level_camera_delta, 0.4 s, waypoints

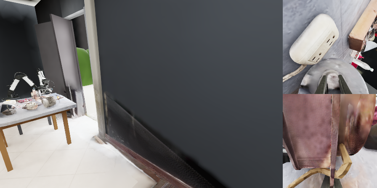R -1783 691 2171, 49 40 -77, -85 3 -52, 4. L -1641 632 2180, 12 65 -75, 33 -74 -58, 20. Camera 709, 0 28 96, 100 0 0

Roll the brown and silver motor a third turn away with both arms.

R485425500499487501496 L494482512528485520489
